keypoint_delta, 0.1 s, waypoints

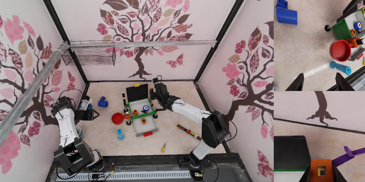R 117 675 569, -23 50 84, 96 0 27, 36. L -285 683 369, 45 79 41, 89 -40 -22, 54. Camera 888, -1 77 64, 100 1 0

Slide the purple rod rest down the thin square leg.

R506514503534502507464502488 L500500500496503501504499499
